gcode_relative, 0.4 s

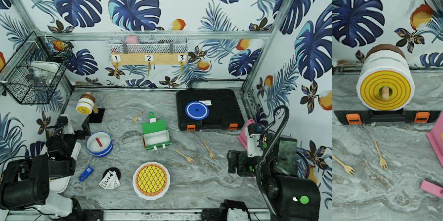R 135 -311 329, 65 0 -76, 0 -100 -1, 94. L 392 359 183, 100 -2 1, -2 -100 -1, 94. Camera -127 -58 898, 63 0 -78, -1 -100 0

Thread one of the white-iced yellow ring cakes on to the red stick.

T2 G91 G1 X25.6 Y3.1 Z-2.3 A0.6 B-1.5 C1.0 S93.6
